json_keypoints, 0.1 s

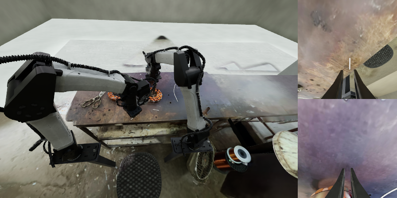R 442 -121 21, 11 4 -99, 34 -94 0, 14. L 176 21 35, 0 1 -100, -79 -61 0, 25. Camera -110 -32 549, 61 -8 -79, -8 -100 4
{"right": {"points": [428.9, -125.9, 140.3, 436.1, -104.9, 21.2, 447.5, -136.6, 21.1]}, "left": {"points": [176.5, 19.9, 155.1, 158.2, 7.4, 35.1, 193.7, 34.6, 35.2]}}

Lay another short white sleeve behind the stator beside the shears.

{"right": {"points": [428.8, -126.0, 150.6, 436.1, -104.7, 31.5, 447.6, -136.7, 31.3]}, "left": {"points": [175.0, 20.0, 145.9, 156.2, 7.6, 25.9, 192.3, 35.2, 26.0]}}
